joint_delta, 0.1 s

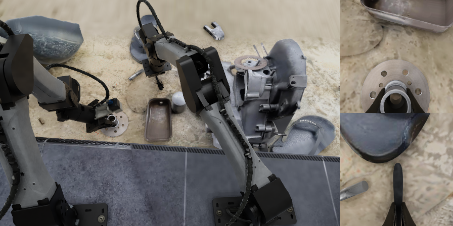R joints 24 172 140 -43 2 8, 531 7 14, 24 8 -97, 29 -96 -1, 10. L joints 7 138 56 -8 38 88, 319 168 26, 8 -61 -79, -99 -16 2, 30. Camera 5 -4 775, 41 -5 -91, -5 -100 3

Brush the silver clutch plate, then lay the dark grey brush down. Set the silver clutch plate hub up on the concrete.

R502406415472505512490 L476356456461523431470
